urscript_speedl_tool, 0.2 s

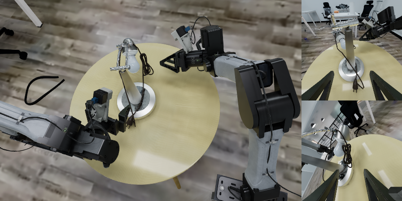R -27 661 460, -93 31 20, 36 64 68, 58. L -184 597 269, 38 37 85, 91 3 -42, 83. Camera 774, -11 90 41, 99 13 0

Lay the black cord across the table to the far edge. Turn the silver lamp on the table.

speedl(in_tool([0.001, 0.000, 0.002, 0.02, 0.01, -0.01]), a=5) # right
rq_move(94) # right
speedl(in_tool([0.001, -0.003, 0.000, 0.02, 0.00, 0.00]), a=5) # left
rq_move(26) # left
